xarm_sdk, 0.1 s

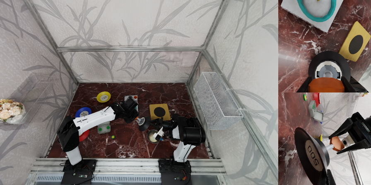R 261 -154 104, 25 97 -7, 4 6 100, 3. L 289 -49 131, 29 -36 -89, 50 -73 46, 44. Camera -107 -85 905, 63 1 -78, 1 -100 -1
right.set_servo_cartesian([260.8, -154.2, 104.0, 94.0, -1.4, 165.6])
right.set_gripper_position(32)
left.set_servo_cartesian([288.8, -48.7, 131.1, 152.4, -1.7, 35.0])
left.set_gripper_position(403)

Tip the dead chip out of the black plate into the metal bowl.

right.set_servo_cartesian([260.9, -154.2, 104.0, 94.0, -1.4, 165.6])
right.set_gripper_position(0)
left.set_servo_cartesian([288.4, -48.9, 129.6, 152.5, -1.7, 35.4])
left.set_gripper_position(0)
